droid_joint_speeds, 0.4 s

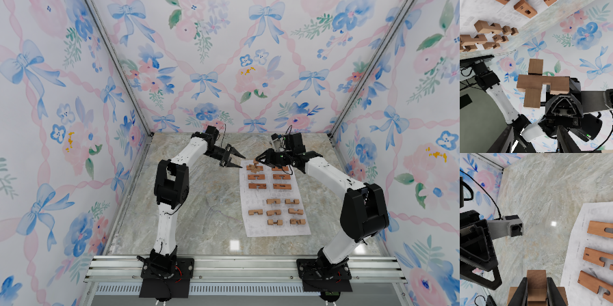R joints 19 98 74 -20 -35 31, 405 -68 185, 38 73 -57, 21 -66 -72, 18. L joints -17 127 109 -60 74 -75, 386 14 190, -24 -94 -26, 83 -33 45, 41. Camera -123 67 879, 63 0 -78, 0 -100 1

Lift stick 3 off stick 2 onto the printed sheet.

[0.00, 0.00, 0.00, 0.00, 0.00, 0.00, 0.96, 0.00, -0.11, -0.26, 0.38, 0.03, -0.19, 0.56]
